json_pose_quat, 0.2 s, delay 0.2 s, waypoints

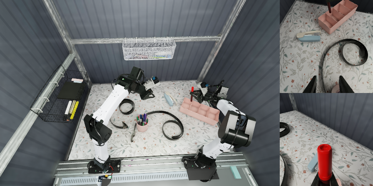R 420 -336 205, 69 66 -30, 70 -71 3, 14. L 344 -19 301, 17 -71 -68, -97 -23 1, 33. Camera -121 69 871, 64 -1 -76, -4 -100 -2
{"right": {"position": [0.420, -0.336, 0.205], "rotation": [0.214, -0.743, -0.312, -0.552], "gripper": 0.014}, "left": {"position": [0.344, -0.019, 0.301], "rotation": [0.249, 0.721, -0.567, 0.311], "gripper": 0.033}}

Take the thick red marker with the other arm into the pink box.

{"right": {"position": [0.437, -0.394, 0.187], "rotation": [0.198, -0.787, -0.285, -0.510], "gripper": 0.007}, "left": {"position": [0.341, -0.015, 0.304], "rotation": [0.252, 0.720, -0.569, 0.307], "gripper": 0.034}}
